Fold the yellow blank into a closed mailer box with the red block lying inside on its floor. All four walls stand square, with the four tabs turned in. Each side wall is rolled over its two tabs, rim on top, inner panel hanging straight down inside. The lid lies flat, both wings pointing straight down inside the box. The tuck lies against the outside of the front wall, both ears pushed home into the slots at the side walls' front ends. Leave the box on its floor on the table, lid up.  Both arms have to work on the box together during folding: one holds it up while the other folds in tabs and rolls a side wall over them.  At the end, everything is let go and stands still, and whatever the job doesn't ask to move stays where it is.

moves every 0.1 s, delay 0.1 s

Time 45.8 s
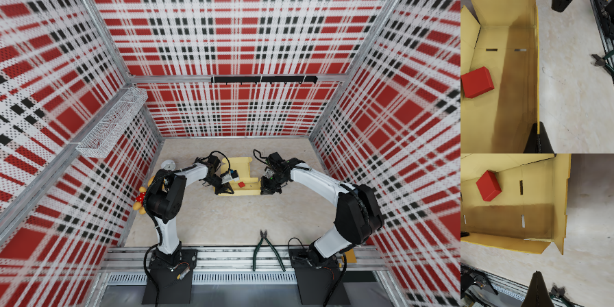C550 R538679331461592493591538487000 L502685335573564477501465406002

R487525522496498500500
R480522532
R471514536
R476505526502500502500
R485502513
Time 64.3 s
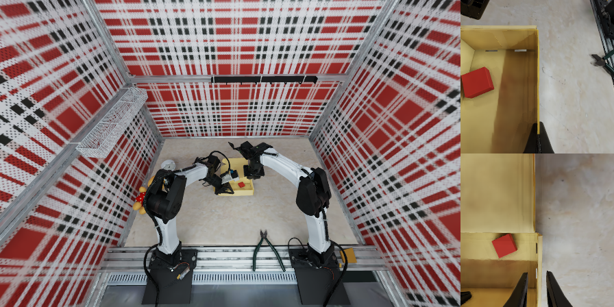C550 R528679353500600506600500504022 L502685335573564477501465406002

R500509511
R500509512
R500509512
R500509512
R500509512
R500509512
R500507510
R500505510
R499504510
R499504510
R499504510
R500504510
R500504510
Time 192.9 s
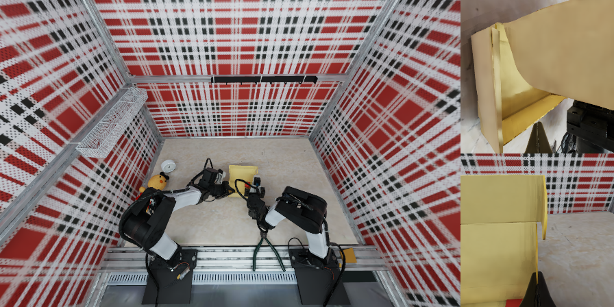C550 R532677352511508599599500489002 L504686338577560523562421500000

R501507499498499498499 L504494508503504496500
R501507499498499497499 L505494507503504496500
R501507499498499498499 L505491507504504495500
R501507499498499498499 L506488507504504495500
R501507499498499498499 L506487507504503495500
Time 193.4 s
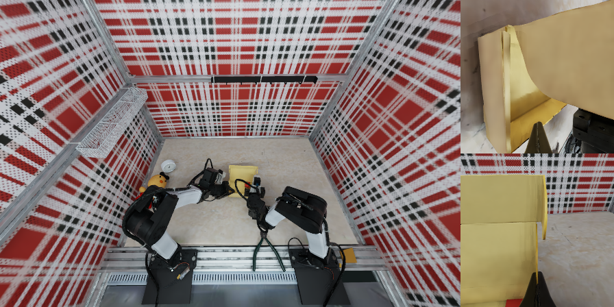C550 R532677352511508599599500489002 L504688339576561522562422501000

R501507499498499498499 L505488507504503495500
R501507499498499498499 L505488507504503495500
R501507499498499498499 L505488507504503495500
R501507499498499498499 L505489506503503496500
R501507498498499498499 L505489506503503496500
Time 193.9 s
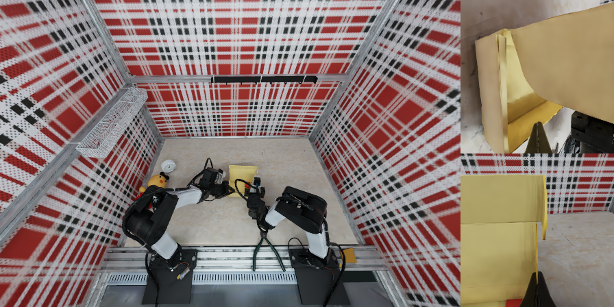C550 R532677352511508599599500489002 L504687339577560523562421500000

R501507498498499498499 L505489505503503496500
R501507499498499498499 L505489506503503496500
R501507499498499497499 L505489506503503496500
R501507499498499497499 L505489506503503496500
R501507499498499498499 L505489505503503496500
R501507498498499498499 L505489506503503496500
R501507498498499498499 L504490505503503496500
R501507499498499497499 L503491505503503496500
R501507498498499497499 L503492505503503496500
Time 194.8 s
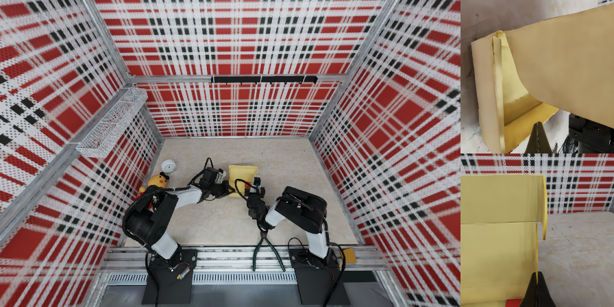C550 R532677352511508599599500489002 L504687339577560522561421499000

R501507498498499498499 L503492505503503497500
R501506499498499498499 L504492504502502497500
R501507498498499498499 L504492504502502497500
R501507498498499497499 L504492504502502497500
R501507498498499497499 L504492504502502497500
R501506499498499498499 L504492504502502497500
R501506498498499498499 L504492504502502497500
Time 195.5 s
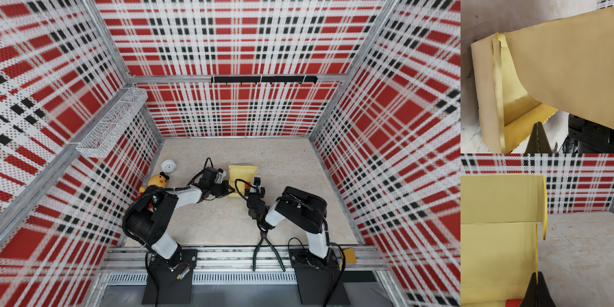C550 R532677352511508599599500489002 L504686339578559522561421498000

R501507498498499497499 L503493504502502497500
R501507498498499497499 L502496502
R501507499498499497499 L500498501
R501506499498499498499
R501506498498499498499
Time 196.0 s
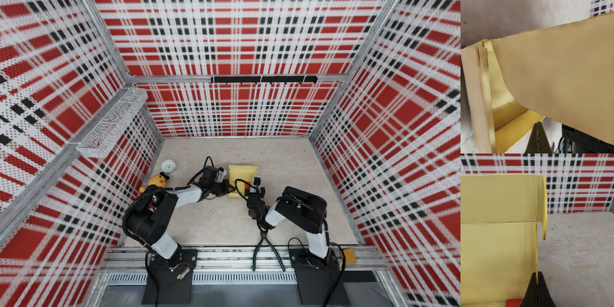C550 R532677352511508599599500489002 L505685340579557522559419497000

R501507498498499497499
R501506499498499497499 L500504500
R501506499498499498499 L500509500
R501506498498499498499 L500513499
R501506498498499497499 L499515497
R501506499498499497499 L498512496
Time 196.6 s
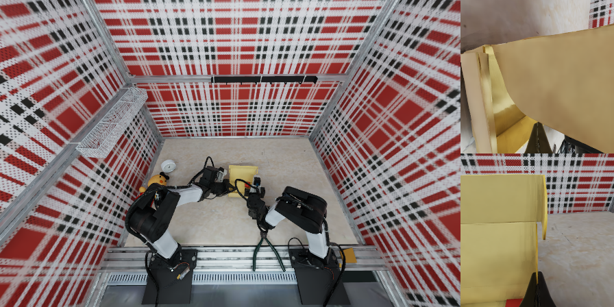C550 R532677352511508599599500489002 L505686341580556522558419496000

R501507499498499497499 L498511494
R501506498498499498499 L498510494
R501506498498499498499 L498510494
R501506499498499497499 L498509494
R501506499498499497499 L498507494
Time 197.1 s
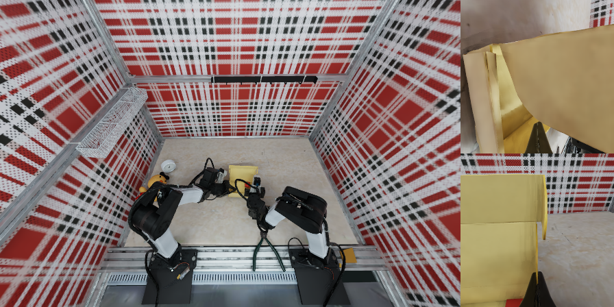C550 R532677352511508599599500489002 L505688341580556523558419495000

R501506498498499497499 L498506494
R501506498498499498499 L498507492
R501506498498499498499 L498507491
R501506499498499498499 L498507489
R501506499498499497499 L498506489
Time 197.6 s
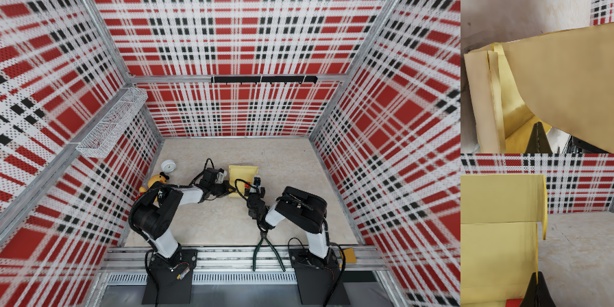C550 R532677352511508599599500489002 L505689341580555523558419495000

R501506498498499497499 L498505489
R501506498498499498499 L498503490
R501506499498499498499 L498503491
R501506498498499497499 L498502492
R501506498498499497499 L498502492
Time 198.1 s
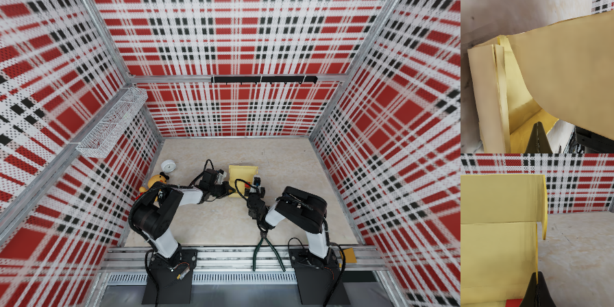C550 R532677352511508599599500489002 L505689340580555523558419495000

R501506499498499497499 L498502492
R501506499498499498499 L498502492
R501506498498499497499 L498502492
R501506499498499497499 L498502492
R501506499498499497499 L499503494
R501506498498499497499 L500503496
R501506498498499497499 L500503497
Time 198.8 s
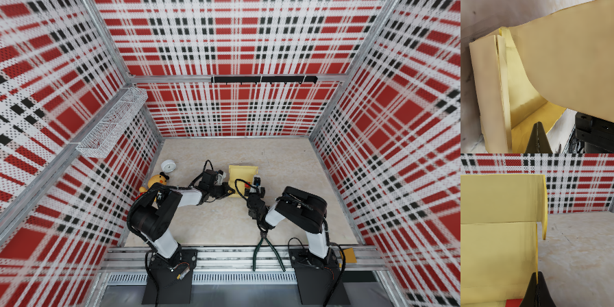C550 R532677352511508599599500489002 L504689339580555523558418495000

R501506498498499498499 L500503497
R501506499498499497499 L500503497
R501506499498499497499 L500503497
R501506498498499498499 L500503497
R501506498498499497499 L500503497
R501506498498499497499 L500503497
R501506499498499498499 L500503498
R501506499498499498499 L499502499
R501506498498499497499 L499502499
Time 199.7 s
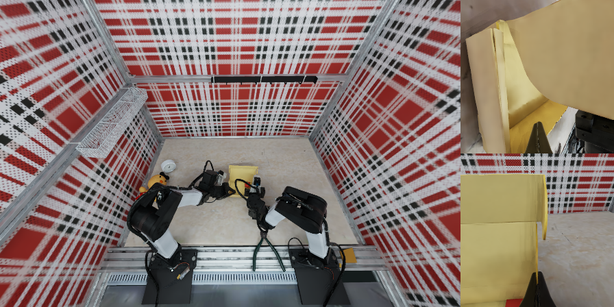C550 R532677352511508599599500489002 L505689338580555522558418495000

R501506498498499497499 L498502500
R501506499498499497499 L498502500
R501506499498499498499 L498502500
R501506499498499497499 L499502500
R501506498498499498499 L499502500
R501506498498499497499 L498502500
R501503499498499498499 L498502500
R501500499498499498499 L499502500
R501500498498499497524 L499502500
R501500498498499497524 L498502500
R501498499500499499517
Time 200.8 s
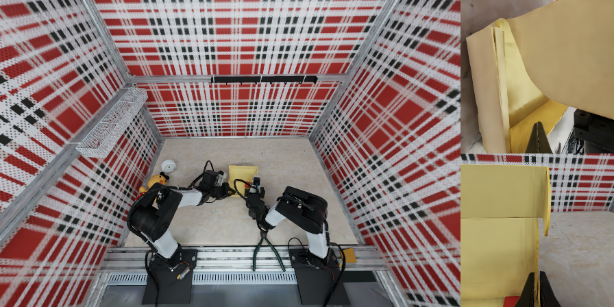C550 R532680352510511599599496490016 L505690338580556522558419496000

R499489500503500504500
R499486501504501506500
R500485501505501506500
R499482496506501507529
R499480491506501507529
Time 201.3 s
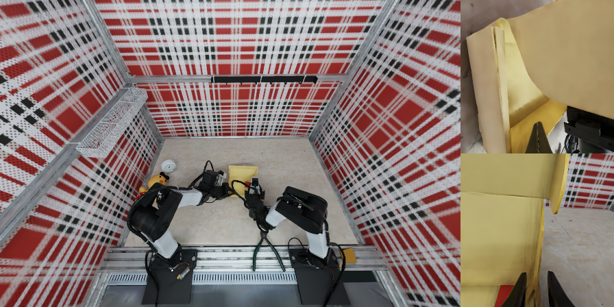C550 R532682352510514598599490492031 L505690338580556522558419496000

R500478482506501507521
R500474474507502508507
R500471469507502509510
R502470469507504510507 L501498502
R509472474500502512513 L501497502
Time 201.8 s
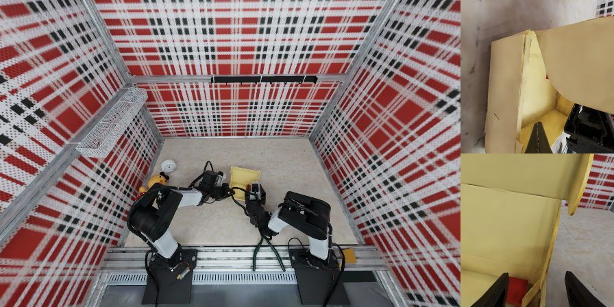C550 R532682343507515599599488495063 L504691338579557522559419497000

R514475479494500513509 L501497502
R514479487494500513505 L501497502
R510488489489499512508 L501497502
R508499489484497510508 L502497502
R506498492487498509505 L501497502
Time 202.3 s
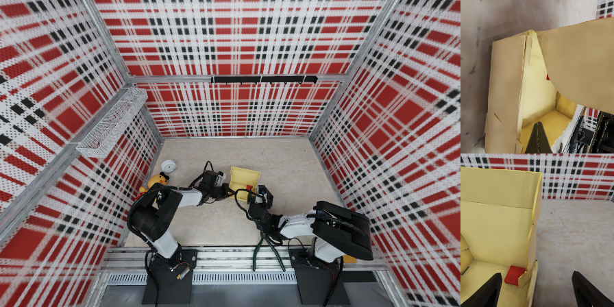C550 R536677336503525597600496498079 L504691338579557522559419497000

R503494494486500511508 L501497502
R500495497484502512508 L501497502
R498491498481504514510 L502497502
R498489499480506515507 L502497502
R497492499480508513505 L501497502
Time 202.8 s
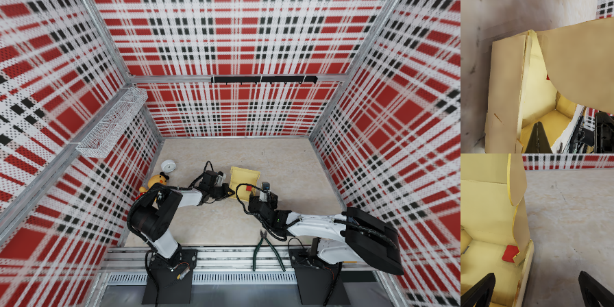C550 R538679333501549587600502497092 L504691338579557522559419497000

R497495498479509512500 L501497502
R496495499480510512500 L501497502
R496497501480512511500 L502497502
R494499502480513509500 L502497502
R492498503481514509500 L502497502
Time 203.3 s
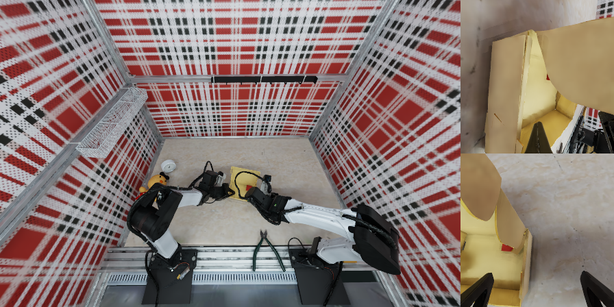C550 R538680333506573568598508483095 L504691338579557522559419497000

R493495503488510508500 L501497502
R495493502495507506500 L501497502
R496492503501503505500 L501497502
R493489506504502505500 L501497502
R491487510506501506500 L502497502
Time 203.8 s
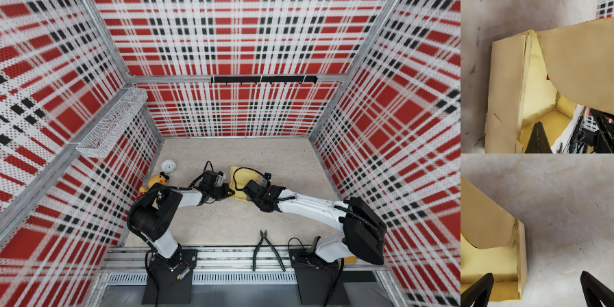C550 R538682331511584553596506471095 L504691338579557522559419497000

R491486511506501506500 L502497502
R491486511506501505500 L502497502
R491486511507501505500 L501497502
R491486512507501505500 L501497502
R490485512507501506500 L501497502
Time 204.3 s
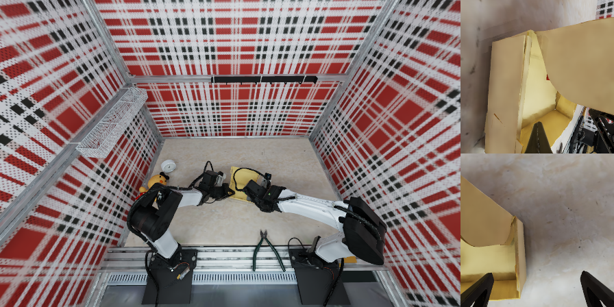C550 R539682331511584552596506471095 L504691338579557522559419497000

R490485512507501506500 L501497502
R490485512507501506500 L502497502
R490485512507501505500 L501497501
R490485512507501505500 L501498501
R491486512507501505500 L501498501
R492488511507501504500 L501498501
R493488510506501504500 L501498501
R493488510506501504500 L501498501
R493488510506500504500 L501498501
R493488510506500504500
R493488510506500504500
R493488510506500504500 L501498501
R493488510506500504500
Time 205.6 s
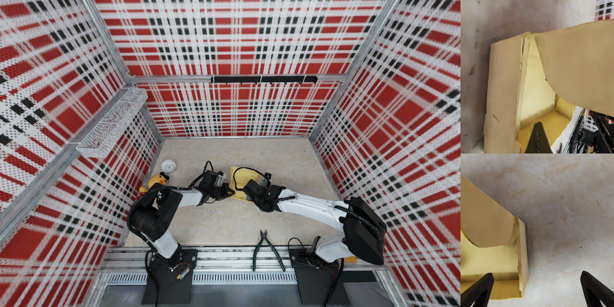C550 R538682331510584553595507471095 L504690338579557522559419497000

R494489509506500504500 L501498501
R495490508505501503500
R498491506504501502500
R499492505504501501500
R500493504503500500500
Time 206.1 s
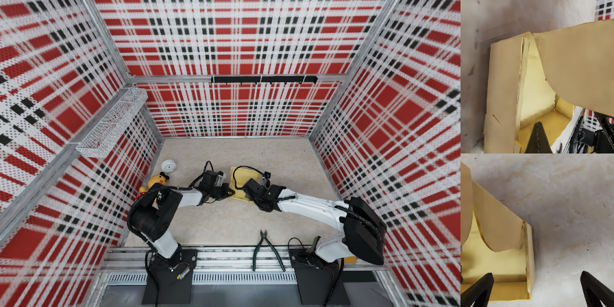C550 R536681332507583555595511471095 L504690338579557522559419497000

R500493503503500500500
R501493503
R501493503503501500500
R501493503
R501493503
R496483493499502498500 L500493499
R491473484495504496500 L500487499
R488467475491506495496 L500481499
R491474466487506491500 L499480498
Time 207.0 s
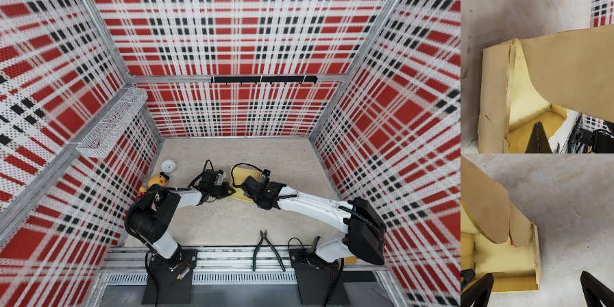C550 R532673332506583555594513469094 L505687339580555524558419495000

R504493469485486477493 L490487487500502501500
R512506476485465467495 L482494477503503502500
R515512483484447460494 L476504469503504502500
R510511488484437458500 L472514466501503502500
R505510491484431458494 L474524469498502502500
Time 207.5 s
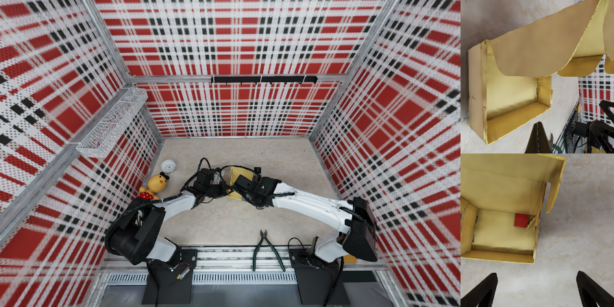C550 R530667326513587548599487496085 L501678335582551526556418485000

R503509492484428458500 L477529470497502502500
R501509493484427458494 L485534479497501501500
R501509493484426458500 L491537488
R501508493484426458494 L495528495
R501509493484426458500 L497519498
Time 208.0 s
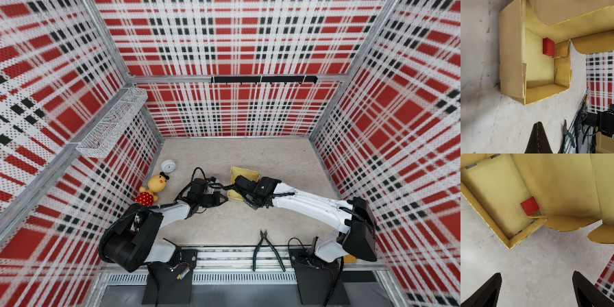C550 R531667326515587547544451575076 L494689326581554524558419487000

R501509493484426458494 L497508498
R501509493484426458500 L498507497
R501508493484425458494 L497509495
R501508493484425458495 L496510494497500501500
R501508493484425458494 L496511493496500501500
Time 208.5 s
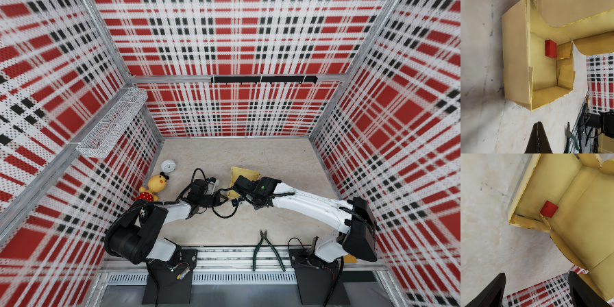C550 R531667326515587547459462583068 L495688327582552526556419484000

R501508493484426458500 L496512493496500501500
R502516501488446469500 L496511493496500501500
R502524509491466479500 L496511493496500501500
R502531513493481488500 L496512493496500501500
R503534513494490492500 L496512493496500501500
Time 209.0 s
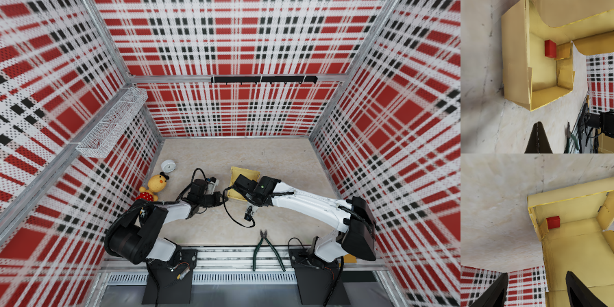C550 R530668328515586548408494539064 L495688327582552526556419483000

R502531509495493494500 L496512493496500501500
R500523503496495497500 L496512493495500502500
R501521501495496497500 L496512493495500502500
R502521500495497497500 L496512493495500502500
R503522500495497497500 L496512493495500501500
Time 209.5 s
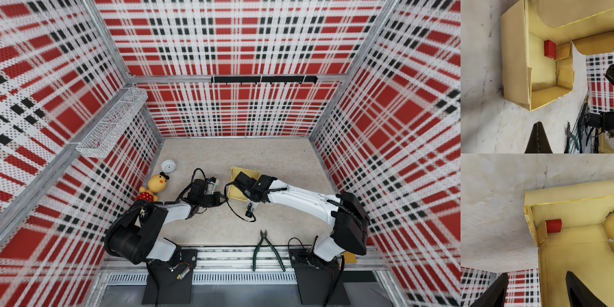C550 R530674334515586549406497534064 L495688327582551526556419483000

R503523499494497497500 L496512493495500501500
R504522498494498497500 L496512493495500502500
R503522498494498497500 L496511494496500502500
R503522497494498497500 L496510494496500502500
R503520495494498497500 L496510494496500501500
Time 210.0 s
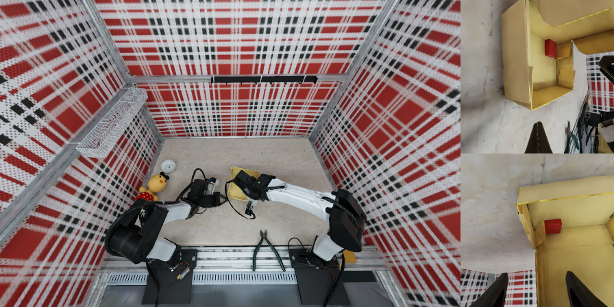C550 R530676337515586550406497534064 L495688327582551526556419483000

R504518493494498497500 L496511494495499501500
R504517492494498497500 L496511494495499501500
R505517491494498496500 L497511494495499502500
R505517491494498496500 L497510494496499501500
R505517491494498496500 L497510495496499501500
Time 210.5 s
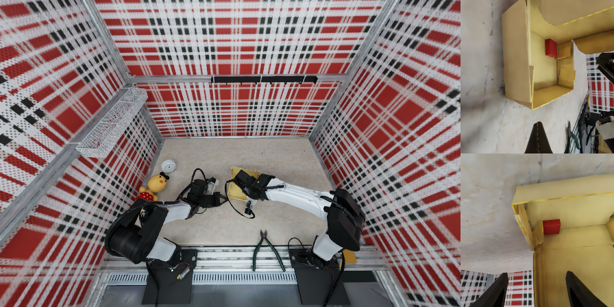C550 R529677338514586550406496533064 L495688327582551526556419483000

R505517491494498496500 L497510495496499501500
R505516491494498496500 L497509495496499501500
R505516491494498496500 L497510495495499501500
R505517491493498496500 L497510495495499502500
R505517491494498496500 L497510495495499502500
R505516491494498497500 L497510495495499501500
R505516491494499497500 L497510495495499501500
R505516491494499497500 L497510495495499501500
R505515491494499497500 L497510495495499502500
R505515491494499497500 L497510495495499501500
R505515491494499497500 L497509495496499501500
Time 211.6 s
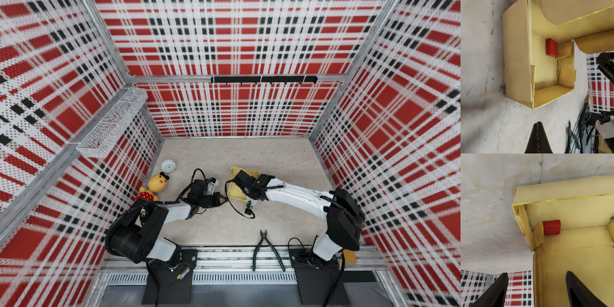C550 R529677338514586550406497533064 L495689327582552525556419483000

R505515491494499497500 L497508495496499501500
R505515491494499497500 L497508496496499501500
R505514492494499497500 L498507496496499501500
R504510494495499497500 L498507496497499501500
R503505496497499498500 L498507497497499501500
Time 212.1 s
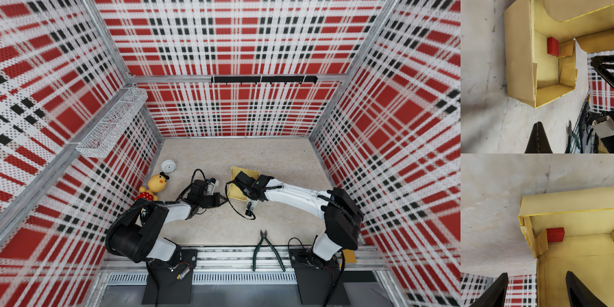C550 R530680336515587547406499533064 L494689327582552525556419484000

R502502497 L498507497496499501500
R502501497 L498506497497499501500
R502501497 L498506497497499501500
R504509502500499498507 L498506497497499501500
R507516506500499498507 L498506497497499501500
R506515506501499498505 L498506497497499501500
R504514509 L498506497497500501500
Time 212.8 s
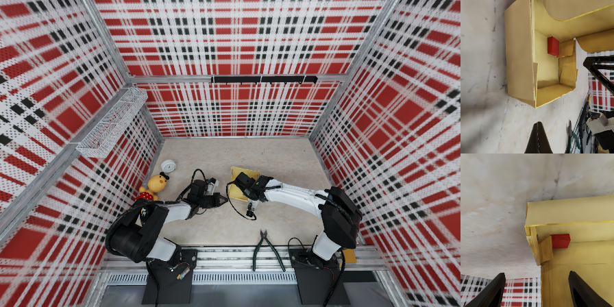C550 R532684336517588545406501533070 L494689327582552525557419484000

R501511510503499500500 L498505497497500501500
R502511511503499500500 L498504498
R502508508 L498503498
R501506507 L499503498
R500505507503499499500 L499502498
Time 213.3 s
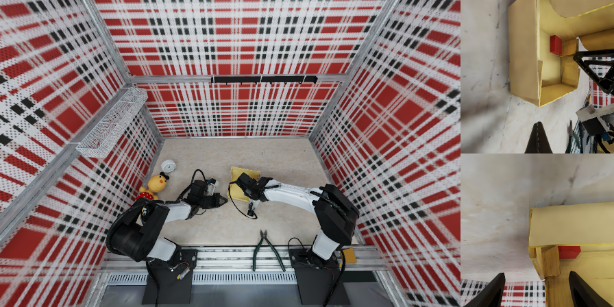C550 R533688339517587546405501533070 L494690326581553525557419485000

R502507507 L499502498
R503509507 L499502498
R503506506 L499502498
R502504506 L499502498
R502503506503500499500 L499502499
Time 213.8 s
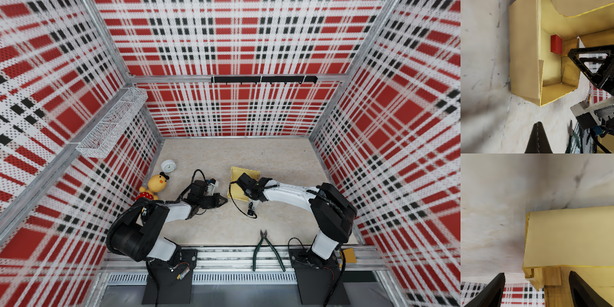C550 R534691340517587547405501532070 L494691326581553524557419485000

R503503505
R503502503
R502501503
R502500503
R502500502
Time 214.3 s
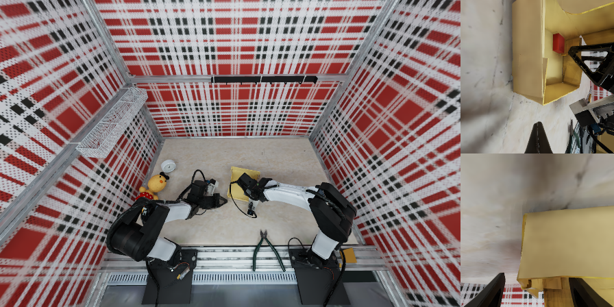C550 R534692341516587547405500532070 L494691326581554524557419487000

R503500502
R503500502
R503500502
R503499502
R503499502
R502500502
R502500501
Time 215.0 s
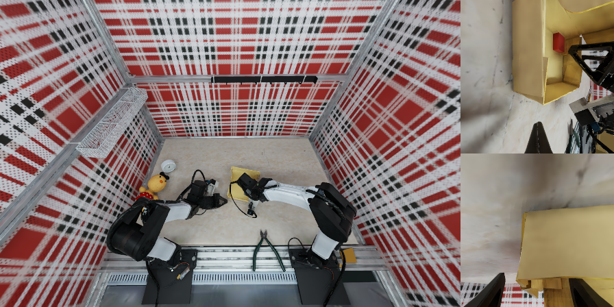C550 R534692341516586548405500532070 L494691326581554523557419487000

R502500501
R502500501
R502500501
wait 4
R500500501500499499460
R500500501500499499460
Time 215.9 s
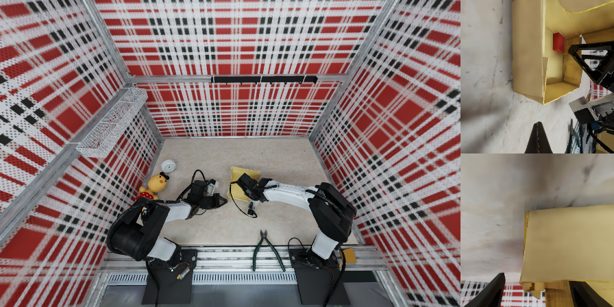C550 R534692341517586548405501532061 L494691326581554523557419486000

R500500500500500500479
hold
hold
hold
R500499500500500500479
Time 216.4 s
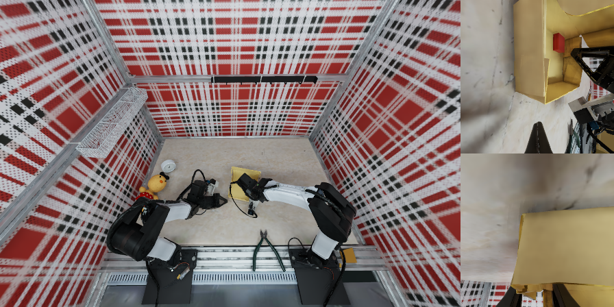C550 R534692341517586548405501532031 L494691326581553524557419486000

R500499500500500500479
R500499500500500500489
hold
hold
hold
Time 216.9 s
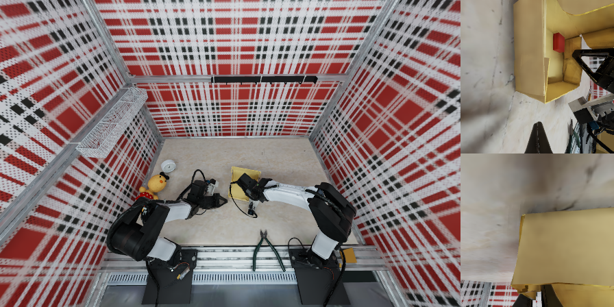C550 R534692341517586548405501532011 L494691326581553524557419486000

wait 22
R499499501501500500495
R499499501501500500495
R499499501501500500495
R499500501500500500495
R499500501500500500495
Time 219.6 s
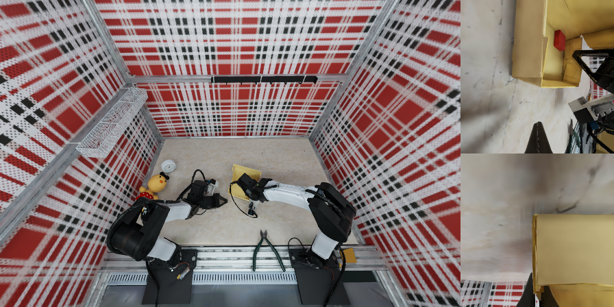C550 R535692341518586548405502532006 L494691326581553524557419486000

R499500501500500500495
R499500501500500500507
hold
hold
hold
hold
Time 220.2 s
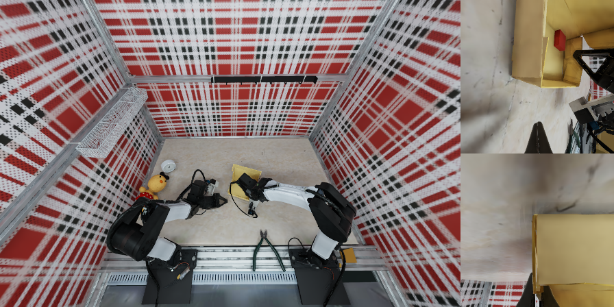C550 R534692341518586548405502532006 L494691326581553524557419486000

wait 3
L504500505500503500500
L508500510499506500500
L511499515499508500500
L511499513498509500500
L507500505498508500500
L505503500498505500500
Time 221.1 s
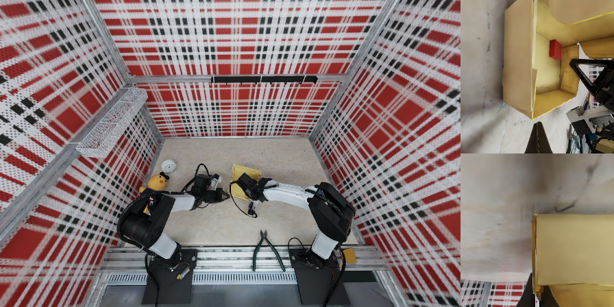C550 R534692341518586548405502532006 L497690333582553519556419483000

L504505499498503501500
L504504501498502500500
L505501504
L505500504
L504500504
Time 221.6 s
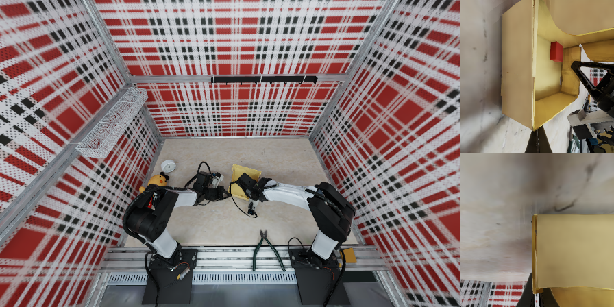C550 R534692342518586548405502532006 L499691334583554516556419483000

L504500504
L504500503
L503500502
L502500501
L502500499
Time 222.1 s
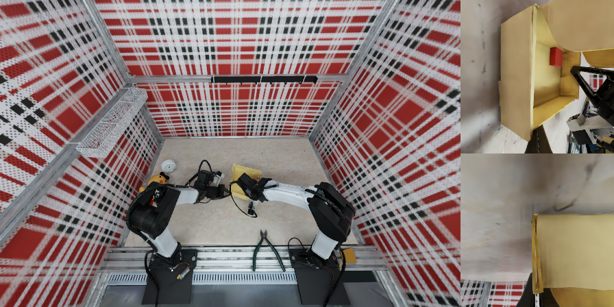C550 R534692342518586549405502532006 L499691336583554515556419483000

L502500499
hold
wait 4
R500501499500500500490 L497500494
R500503499 L493500489
R500503499500500500523 L482494488
